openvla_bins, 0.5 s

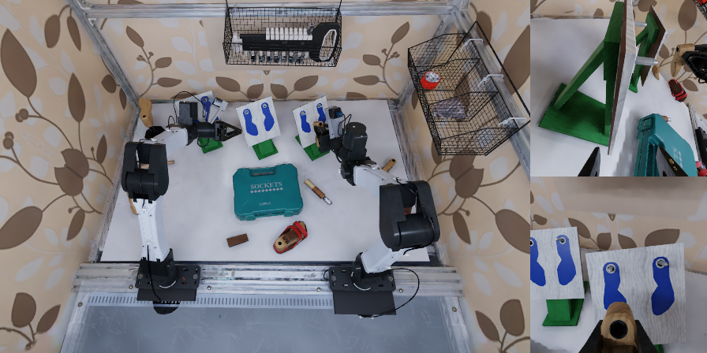R 187 -167 944, -41 -61 68, 91 -35 24, 24. L -104 -168 1011, 94 -4 34, 34 27 -90, 46. Camera 947, -2 -47 -88

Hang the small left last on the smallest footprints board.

155 107 142 145 127 124 0 128 128 128 128 128 128 124
